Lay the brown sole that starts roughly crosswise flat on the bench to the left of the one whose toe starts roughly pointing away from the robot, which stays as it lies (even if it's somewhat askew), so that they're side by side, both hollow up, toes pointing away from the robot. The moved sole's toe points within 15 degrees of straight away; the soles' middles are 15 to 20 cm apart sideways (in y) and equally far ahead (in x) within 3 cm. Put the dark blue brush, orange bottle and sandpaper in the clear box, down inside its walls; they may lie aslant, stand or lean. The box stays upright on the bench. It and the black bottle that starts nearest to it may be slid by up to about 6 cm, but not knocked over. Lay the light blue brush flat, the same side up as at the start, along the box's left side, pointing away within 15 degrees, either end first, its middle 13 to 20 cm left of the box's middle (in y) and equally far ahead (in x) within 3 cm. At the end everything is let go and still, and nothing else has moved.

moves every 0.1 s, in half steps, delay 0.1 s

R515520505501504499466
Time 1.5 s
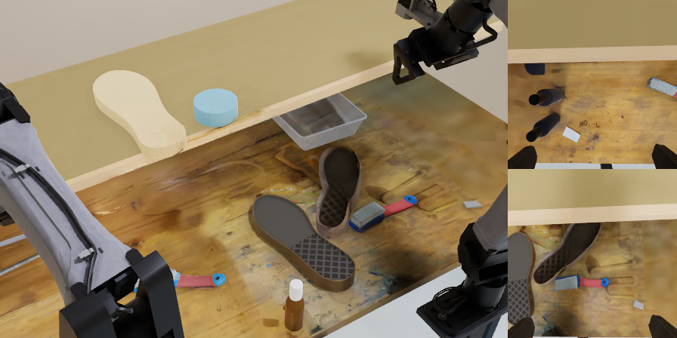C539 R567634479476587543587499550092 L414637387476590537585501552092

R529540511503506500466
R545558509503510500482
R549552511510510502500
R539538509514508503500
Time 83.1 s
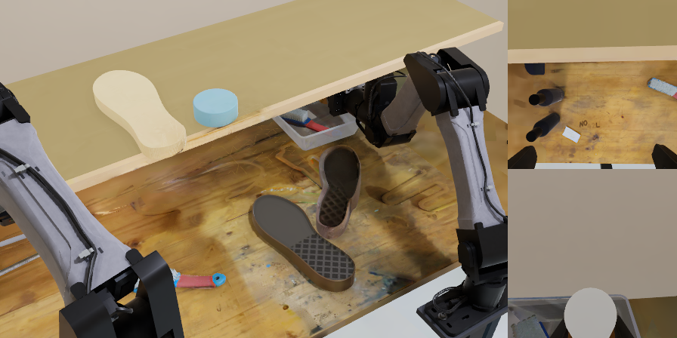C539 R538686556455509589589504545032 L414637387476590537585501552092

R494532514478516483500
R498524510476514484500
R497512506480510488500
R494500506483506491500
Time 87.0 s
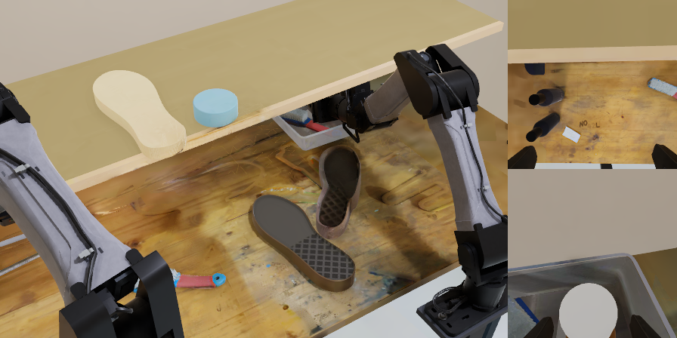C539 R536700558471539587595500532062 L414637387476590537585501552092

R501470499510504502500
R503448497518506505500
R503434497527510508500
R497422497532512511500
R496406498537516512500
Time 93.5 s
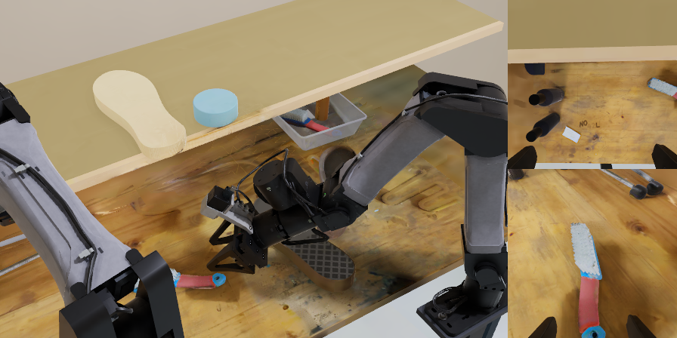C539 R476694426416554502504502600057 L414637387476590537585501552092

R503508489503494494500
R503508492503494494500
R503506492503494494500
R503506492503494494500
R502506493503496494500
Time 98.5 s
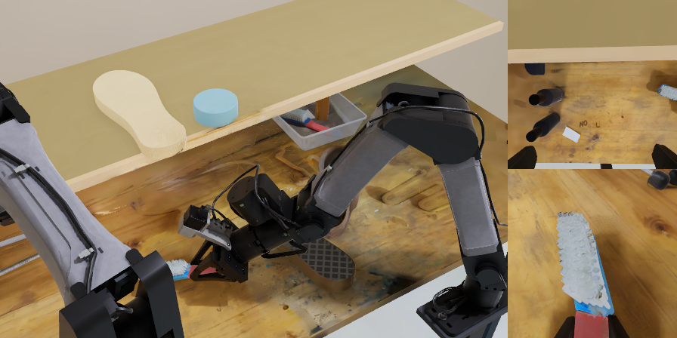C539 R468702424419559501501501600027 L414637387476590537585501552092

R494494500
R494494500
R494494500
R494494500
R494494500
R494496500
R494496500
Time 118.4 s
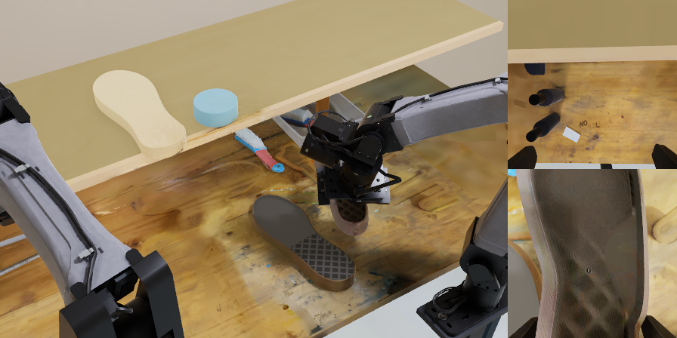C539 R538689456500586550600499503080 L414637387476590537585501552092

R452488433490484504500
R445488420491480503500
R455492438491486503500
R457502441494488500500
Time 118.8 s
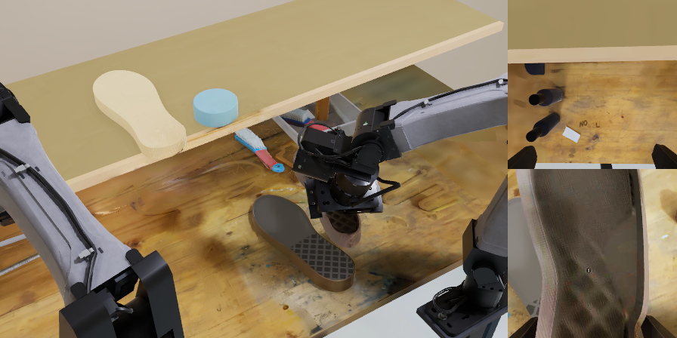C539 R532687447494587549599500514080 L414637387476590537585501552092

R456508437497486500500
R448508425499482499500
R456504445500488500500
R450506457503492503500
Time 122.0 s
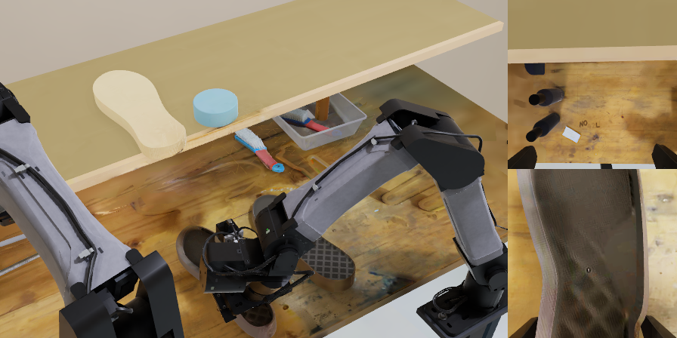C539 R489708414475586545586499550080 L414637387476590537585501552092

R483514491
R485504493
R487496495
R492496497
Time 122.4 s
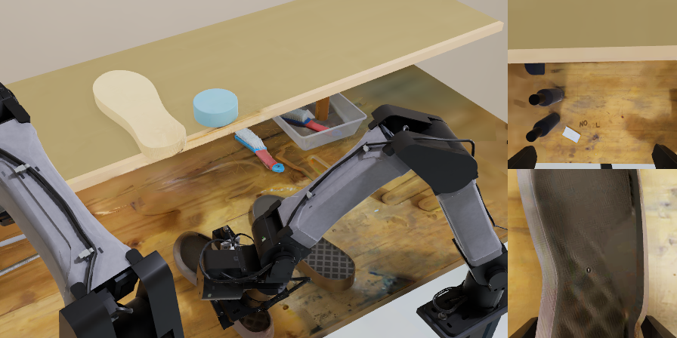C539 R488710414474585545586499551080 L414637387476590537585501552092

hold
hold
hold
R501500499499500499514
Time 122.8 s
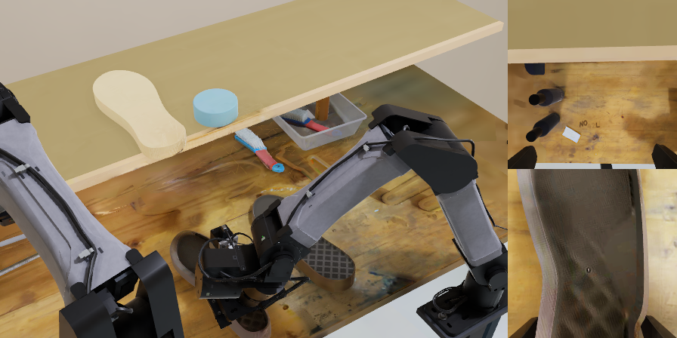C539 R487709413473585545586500552080 L414637387476590537585501552092

R503500500499500499513
R503502500499500499509
R510506502
R510506502
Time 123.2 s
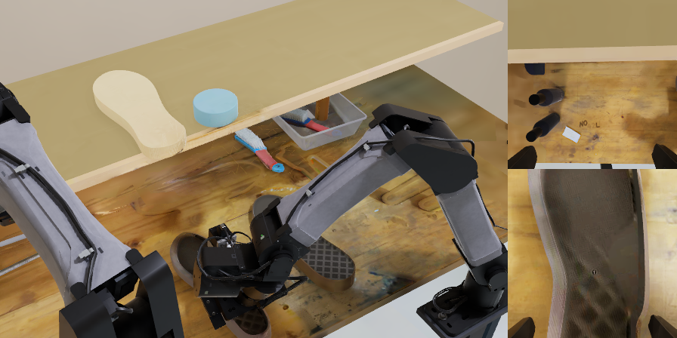C539 R486709413472585545586501552092 L414637387476590537585501552092

R510506502
R514488497503502497500
R519470493507502499500
R519442485517504506500
R519418479527504513500
R530384474536510523500
R543362473540514531500
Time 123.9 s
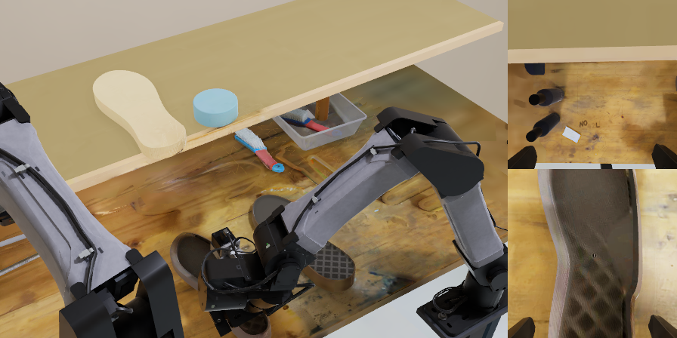C539 R488705409470581551584497553092 L414637387476590537585501552092

R557364479546516534500
R567376489549518534500
R569396500550516532500
R569408506549514531500
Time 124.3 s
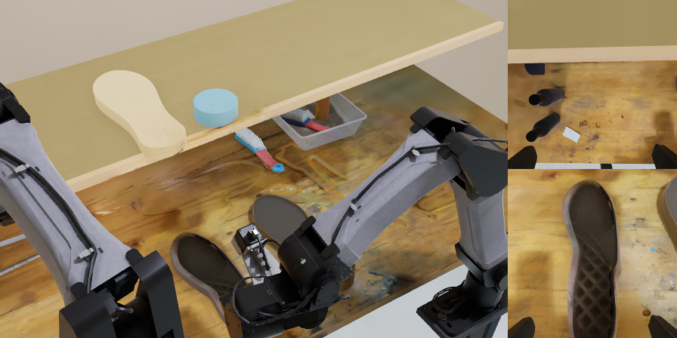C539 R496688401460562568586500551092 L414637387476590537585501552092

R553424512539512526500
R542440515531510520500
R531452518525508515500
R527460513521506510500
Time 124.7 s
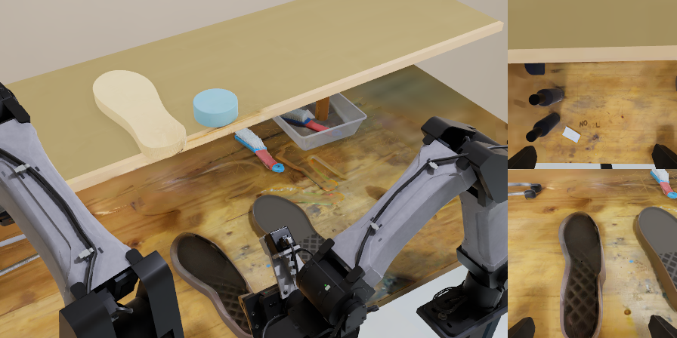C539 R502681400457547577588502548092 L414637387476590537585501552092

R521468508518502507500
R515474507514502503500
R513482510511502500500
R510484510510502499500
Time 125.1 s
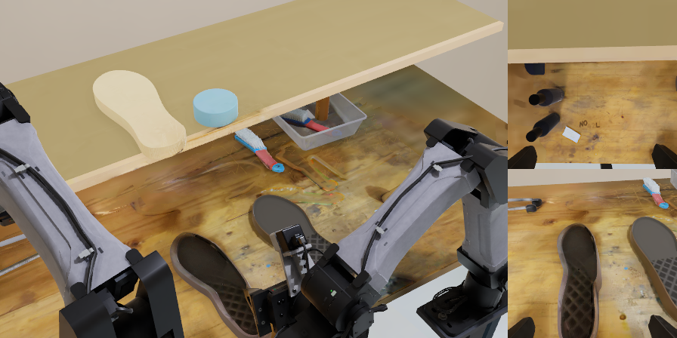C539 R503679399456543579588503548092 L414637387476590537585501552092

R508486509510500499500
R508488509509500497500
R508490506509500497500
R507494504506500497500
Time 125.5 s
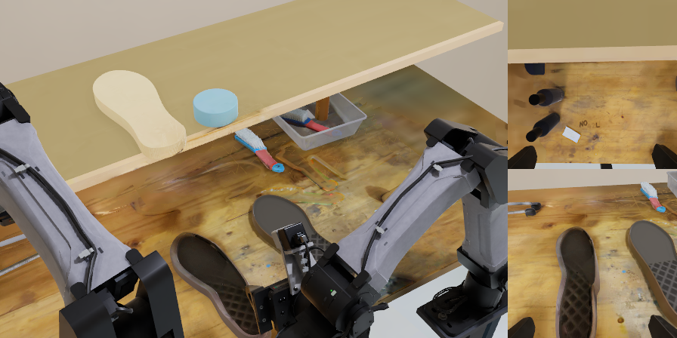C539 R504678400456541580588503547092 L414637387476590537585501552092

R504496502
hold
hold
hold
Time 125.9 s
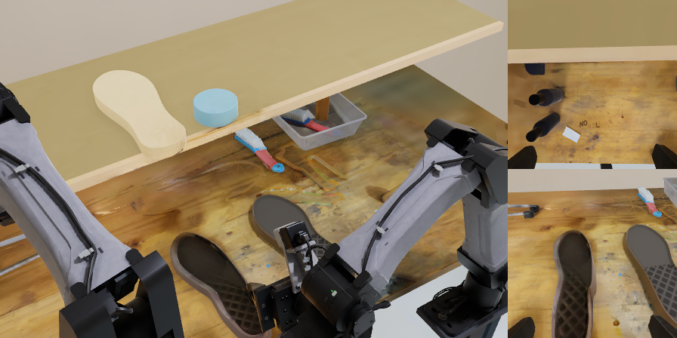C539 R504677401456540581588501547092 L414637387476590537585501552092

hold
hold
hold
hold
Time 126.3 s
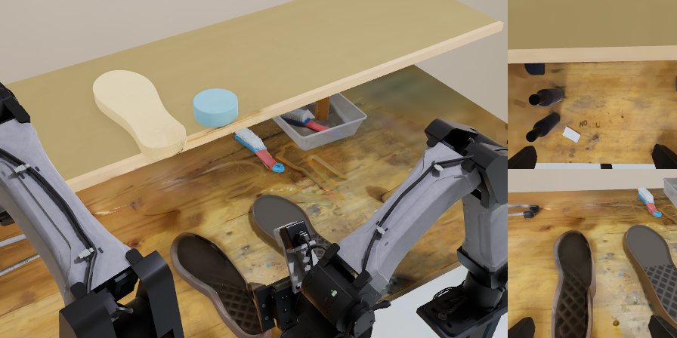C539 R504677401456540581588501547092 L414637387476590537585501552092

hold
hold
hold
hold
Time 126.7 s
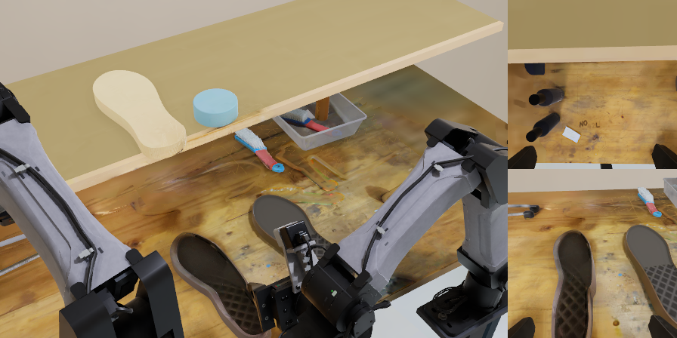C539 R504677401456540581588501547092 L414637387476590537585501552092

hold
hold
hold
hold
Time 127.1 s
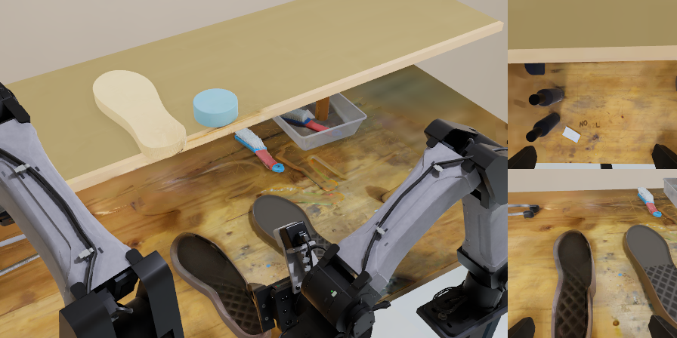C539 R504677401456540581588501547092 L414637387476590537585501552092

done
